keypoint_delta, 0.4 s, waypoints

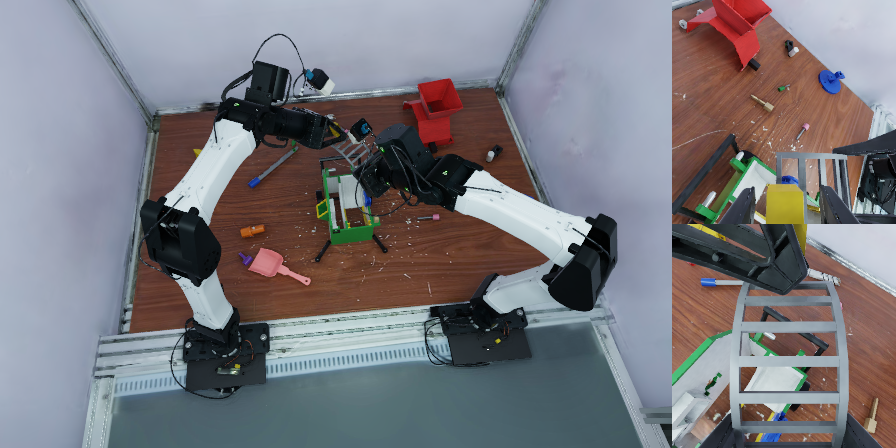R 53 689 500, -43 64 63, 76 -12 64, 53. L -15 652 560, 80 55 25, 54 -46 -71, 36. Camera 936, -2 89 46, 100 2 0

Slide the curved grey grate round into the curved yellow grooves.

R501500499531496527469507474 L503495504498503510501496505
